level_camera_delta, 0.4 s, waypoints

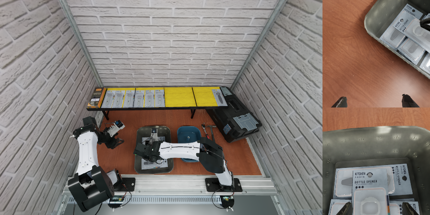R -36 794 350, 0 71 71, 100 1 -1, 60. L -247 724 347, 45 81 37, 64 -1 -77, 59. Camera 886, 1 78 63, 100 -1 0

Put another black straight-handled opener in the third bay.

R494517478493495497499 L500500500500500500499
